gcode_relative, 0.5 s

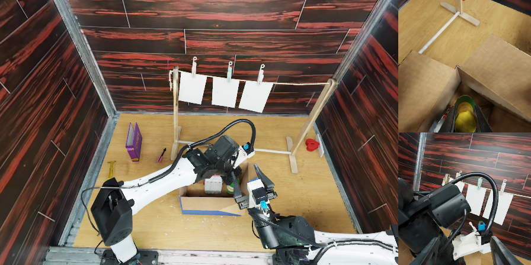R 186 -69 359, 91 32 27, 27 -94 21, 65. L 277 -77 206, 32 -59 -74, -87 -50 2, 22. Camera -101 53 893, 63 2 -78, 3 -100 0

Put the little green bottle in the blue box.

T1 G91 G1 X-0.1 Y0.3 Z0.0 A0.0 B0.0 C0.0 S65.7
T2 G91 G1 X0.5 Y-2.9 Z-25.0 A-0.1 B0.1 C0.0 S11.9
